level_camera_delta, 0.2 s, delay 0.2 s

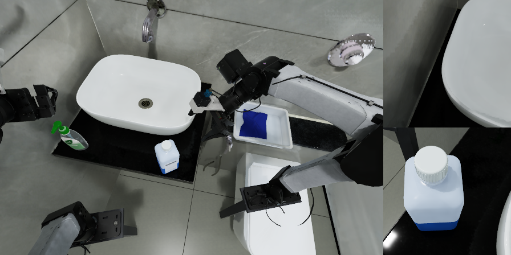R 59 446 283, -68 67 -29, -39 0 92, 95. L -348 339 280, -12 54 84, 99 0 14, 95. Camera 651, 7 85 52, 100 -9 0

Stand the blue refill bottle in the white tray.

R499501497497500500500
